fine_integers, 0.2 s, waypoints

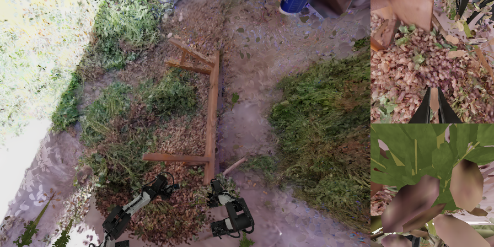R 173 -266 81, 1 42 -91, -100 3 0, 30. L 270 -53 136, -3 -61 -79, -100 -4 6, 12. Camera 70 -101 1520, 44 -8 -89, -18 -98 0
17346,-26617,8058,-19460,20077,4289,3019,26988,-5273,13641,18800,-17770,5776,1199

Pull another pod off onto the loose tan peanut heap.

17348,-26634,8050,-19465,20084,4277,0,31430,-6542,16775,20237,-15289,9114,1036
